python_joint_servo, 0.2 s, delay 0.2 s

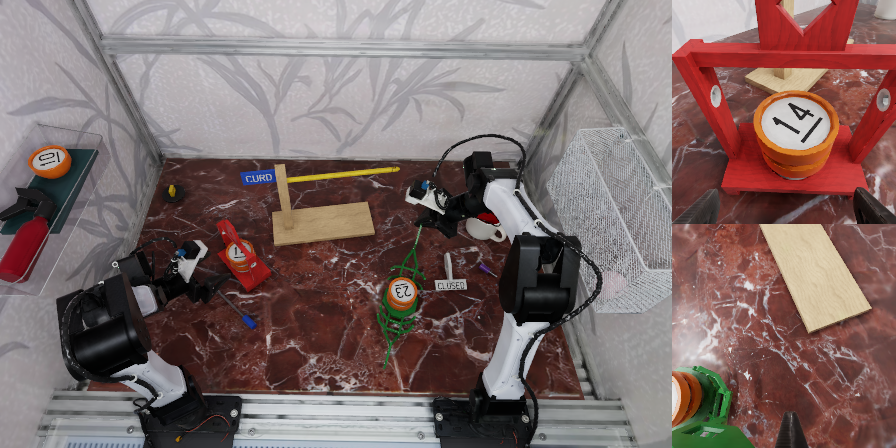R joints 1 114 94 -60 -41 -74, 413 -192 143, 13 66 -74, 98 -21 -1, 0. L joints 28 93 28 13 62 48, 321 304 75, 66 -65 -36, -71 -71 -1, 82. Camera -146 6 945, 57 0 -82, 2 -100 1
right.servo_j([0.013, 1.992, 1.636, -1.045, -0.711, -1.289])
right.gripper.move(0.000)
left.servo_j([0.489, 1.615, 0.484, 0.235, 1.086, 0.846])
left.gripper.move(0.082)

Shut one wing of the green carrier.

right.servo_j([0.070, 1.747, 1.427, -1.031, -0.693, -1.215])
left.servo_j([0.551, 1.573, 0.524, -0.002, 1.160, 1.018])
left.gripper.move(0.083)
